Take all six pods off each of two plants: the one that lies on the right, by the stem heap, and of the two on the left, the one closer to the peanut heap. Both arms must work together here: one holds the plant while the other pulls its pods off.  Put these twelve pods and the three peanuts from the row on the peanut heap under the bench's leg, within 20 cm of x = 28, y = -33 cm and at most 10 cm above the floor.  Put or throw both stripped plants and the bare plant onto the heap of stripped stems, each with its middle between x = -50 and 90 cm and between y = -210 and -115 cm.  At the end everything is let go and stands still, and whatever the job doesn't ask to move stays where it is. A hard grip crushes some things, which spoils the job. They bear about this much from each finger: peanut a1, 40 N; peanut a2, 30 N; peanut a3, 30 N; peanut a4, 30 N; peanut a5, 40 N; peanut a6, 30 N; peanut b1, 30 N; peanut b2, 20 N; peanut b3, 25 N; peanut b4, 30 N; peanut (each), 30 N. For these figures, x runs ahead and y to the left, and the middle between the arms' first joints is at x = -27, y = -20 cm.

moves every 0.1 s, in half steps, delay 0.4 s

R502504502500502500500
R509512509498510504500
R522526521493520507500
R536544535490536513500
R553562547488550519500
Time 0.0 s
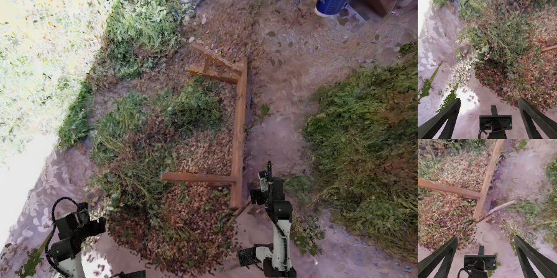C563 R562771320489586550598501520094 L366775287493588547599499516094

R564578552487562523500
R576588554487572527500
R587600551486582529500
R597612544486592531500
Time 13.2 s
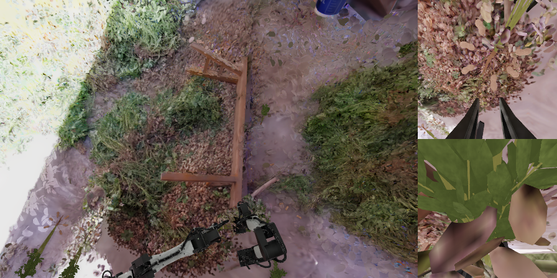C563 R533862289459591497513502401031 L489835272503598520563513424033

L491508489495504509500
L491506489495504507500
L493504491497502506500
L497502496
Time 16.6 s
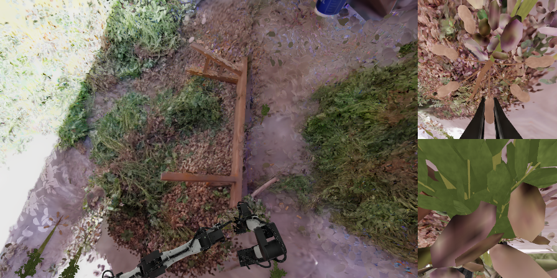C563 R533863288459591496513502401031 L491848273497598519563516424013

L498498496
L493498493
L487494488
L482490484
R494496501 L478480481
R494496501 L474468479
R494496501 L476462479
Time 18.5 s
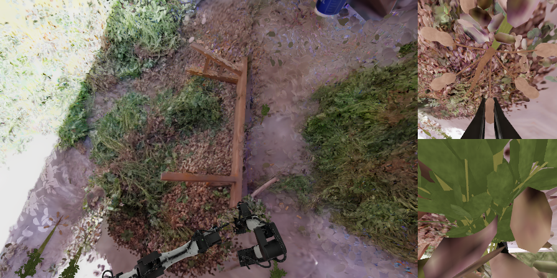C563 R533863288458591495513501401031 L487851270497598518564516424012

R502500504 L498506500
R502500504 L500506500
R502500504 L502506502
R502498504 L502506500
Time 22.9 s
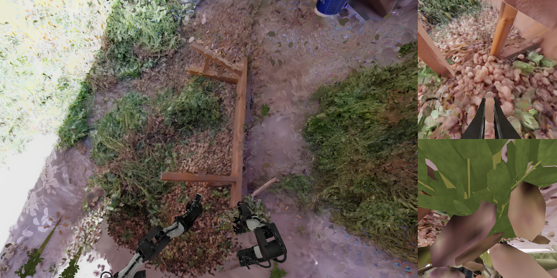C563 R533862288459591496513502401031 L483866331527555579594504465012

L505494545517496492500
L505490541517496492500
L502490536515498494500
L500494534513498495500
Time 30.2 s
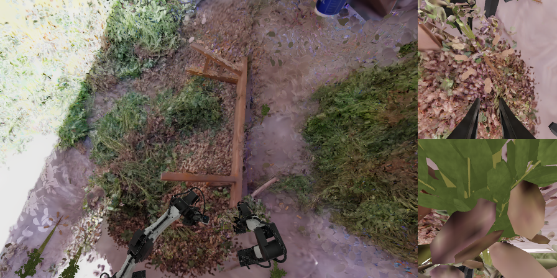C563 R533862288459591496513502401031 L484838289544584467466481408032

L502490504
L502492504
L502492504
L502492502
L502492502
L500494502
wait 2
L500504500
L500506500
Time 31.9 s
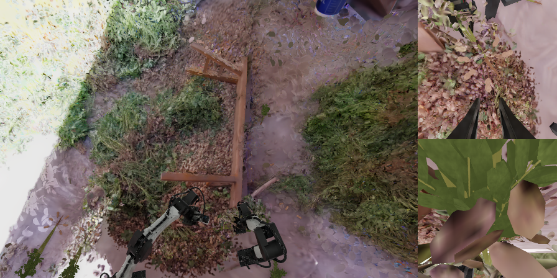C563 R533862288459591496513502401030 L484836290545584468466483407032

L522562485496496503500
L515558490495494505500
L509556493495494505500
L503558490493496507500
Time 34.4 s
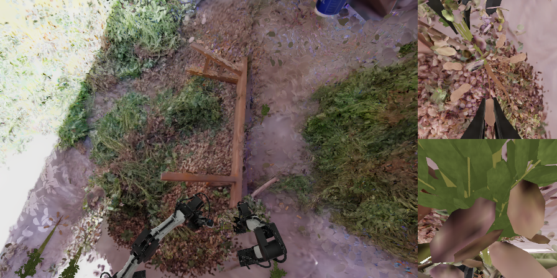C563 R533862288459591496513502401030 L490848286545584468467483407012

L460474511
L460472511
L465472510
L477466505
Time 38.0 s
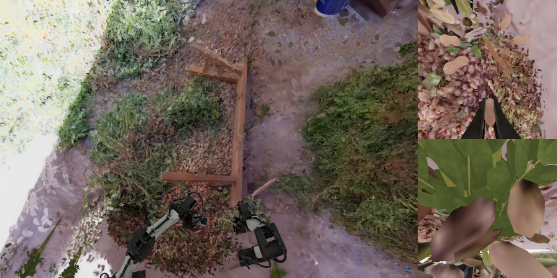C563 R533862288459591496513502401030 L481852288547583471478480405012

L509446592531444476500
L509444594531442476500
L509438596531442474500
L510436598533442474500
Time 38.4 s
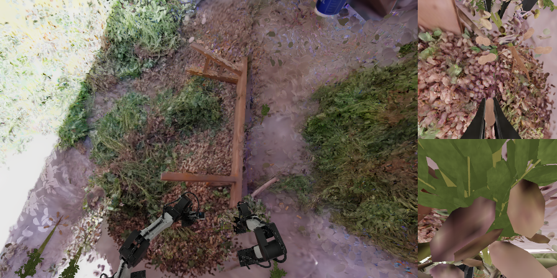C563 R533862288459591496513502401030 L481849296558581491500488401012

L510434598534440472500
L510436600536440472500
L510436598536440472500
L514438596536440472500
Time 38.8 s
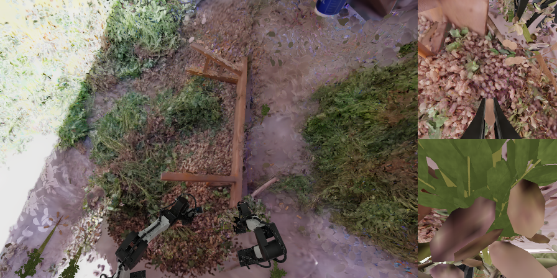C563 R533862288459591496513502401030 L480850303561578511524495403012

L517444593536440472500
L518462587534440472500
L523484577531440474500
L524512571527440475500
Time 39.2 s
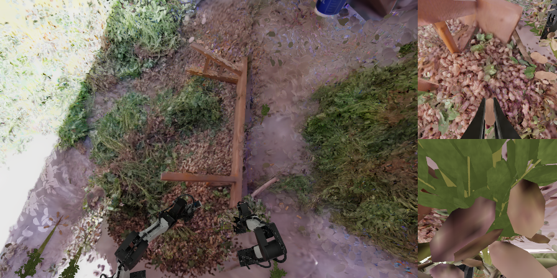C563 R533862288459591496513502401030 L479849313560573533548500412012

L524522571525438477500
L529518576529438475500
L538502583534438472500
L543498580536442470500
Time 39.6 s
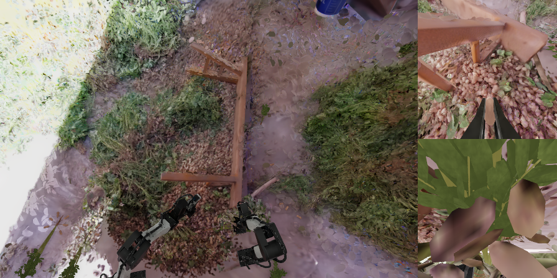C563 R533862288459591496513502401030 L481847323555562555569504427012

L541504574534444472500
L525492555527458475500
L518494551523466479500
L512492548520474482500
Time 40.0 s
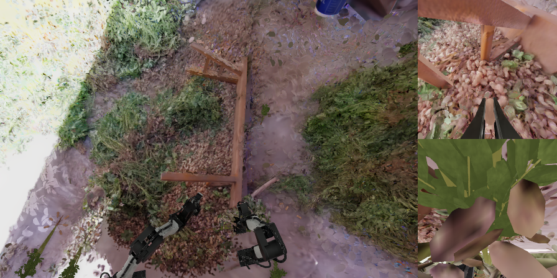C563 R533862288459591496513502401030 L485859330541558570584505446012

L519488547522478483500
L514498538518482486500
L510500533516486488500
L510496533515488490500
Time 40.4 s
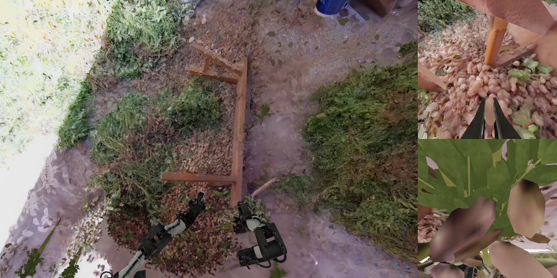C563 R533862288459591496513502401030 L488865335533552579591504459012

L508492531515490490500
L507492529513490490500
L507496527513490492500
L507500525513490492500
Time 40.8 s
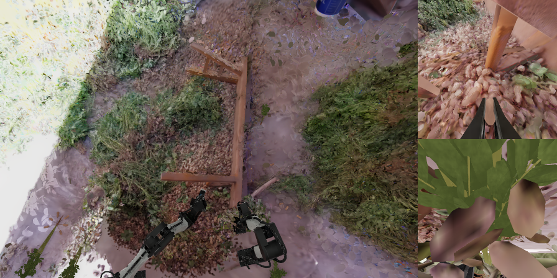C563 R533862288459591496513502401030 L490869340530549582593503464012

L503504525511492493500
L500506520511492493500
L496506516509492495500
L494504515509492495500
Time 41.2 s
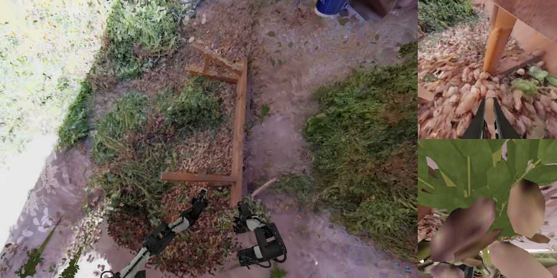C563 R533862288459591496513502401030 L492869342531547583593502464012

L494506513509492495500
L494506513509492495500
L494504513509492495500
L493506511506492497500
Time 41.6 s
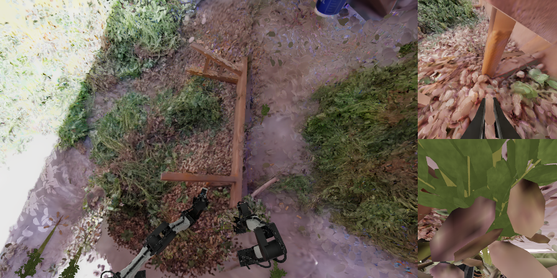C563 R533862288459591496513502401030 L493869343531546583593502464012

L491508507504494498500
L491508505
L492510503
L492510503
L492510501
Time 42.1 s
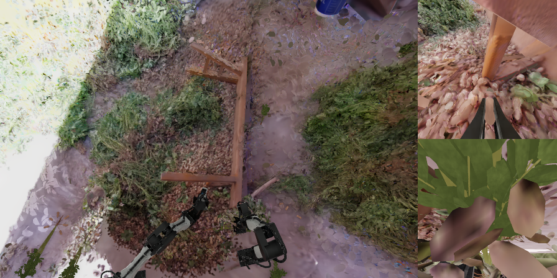C563 R533862288459591496513502401030 L494869344531542585594501466012

L492510501
L492510501498496502521
L492510501498496502521
L486504496498496504512
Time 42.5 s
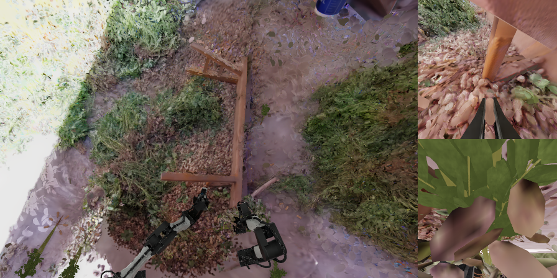C563 R533862288459591496513502401030 L494869344531541586594500466012

L481498492498496504500
L476478479498496504500
L472458464497496506500
L474430447487496506500
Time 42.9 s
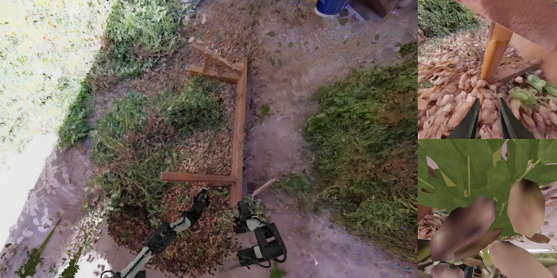C563 R533862288459591496513502401030 L495868344531540586594500466032

L487400440482498502500
L504364430472500497500
L520366450483500492500
L534350438477502489500
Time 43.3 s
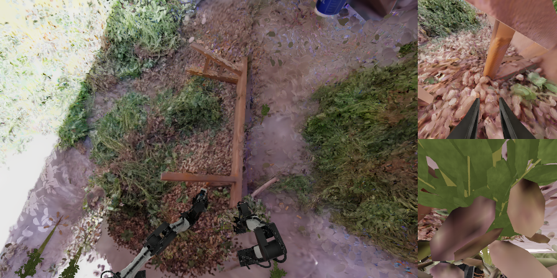C563 R533862288459591496513502401030 L492868342530541586594500467032

L534362418467500492500
L531366395454498496500
L530384417464500496500
L528390417468498496500
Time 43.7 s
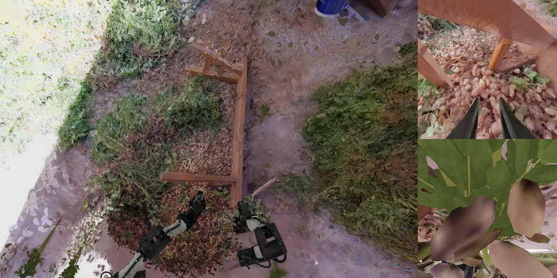C563 R533862288459591496513502401030 L488857335527552581595498470032

L517410411466496500500
L509430423472496501500
L515424413474496501500
L518418405474494501500
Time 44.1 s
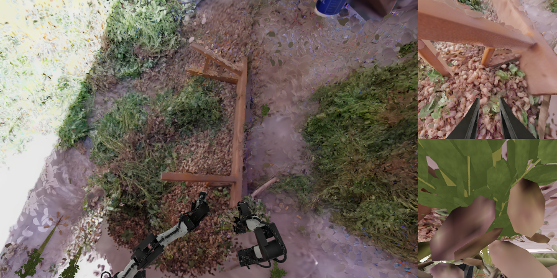C563 R533862288459591496513502401030 L492846326525564573596494473032

L522416398474490501500
L521422390475488503500
L512446385475488509500
L502468385476486513500
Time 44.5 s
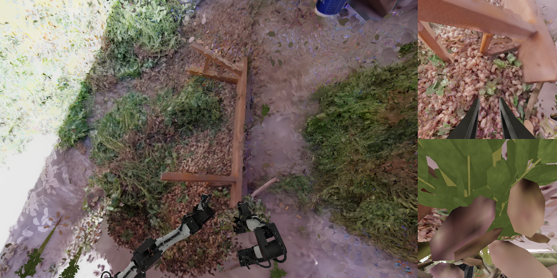C563 R533862288459591496513502401030 L493844317519574564597495478032

L495488391480484518500
L491506392481484520500
L487520394483484524500
L485520395487484525500
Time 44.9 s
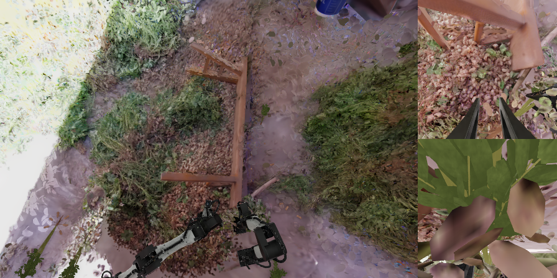C563 R533862288459591496513502401030 L500835303515582556598493484032

L488510400491486521500
L487500408496486520500
L482492429498490516500
L481486441498490514500
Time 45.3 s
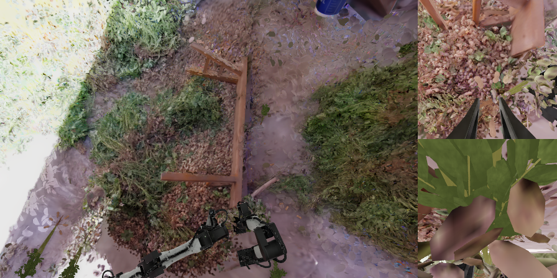C563 R533862288459591496513502401030 L503838288507587549599498490032

L478484449500492514500
L482482451500494514500
L484484450500496514500
L481484455501498512500
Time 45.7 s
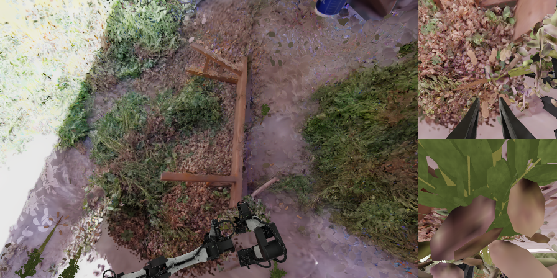C563 R533862288459591496513502401030 L505841277501589546600502495032

L480482463503500512500
L478480467503500512500
L480480469503500512500
L482478468503500512500
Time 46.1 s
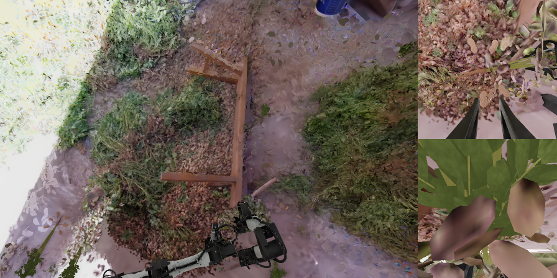C563 R533862288459591496513502401030 L506842271497589545600504498032

L484478466503500512500
L480480469503502512500
L477480475503502512500
L476480483503502510500
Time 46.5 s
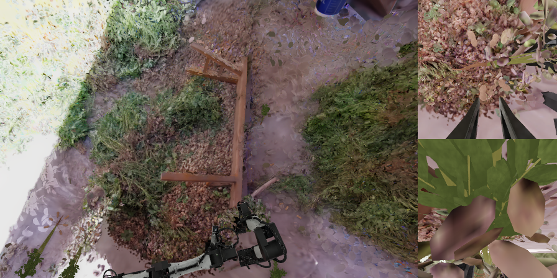C563 R533862288459591496513502401030 L506842268496589545600505500032

L474480485503502510500
L476480485503502510500
L476480485503502512500
L477480487501502510500
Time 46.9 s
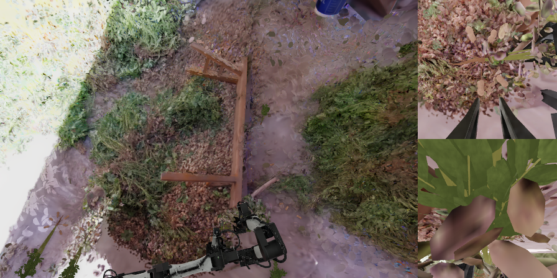C563 R533862288459591496513502401030 L507842266496589545600505500032

L481480490501502506500
L490482497
L494482499
L500476500
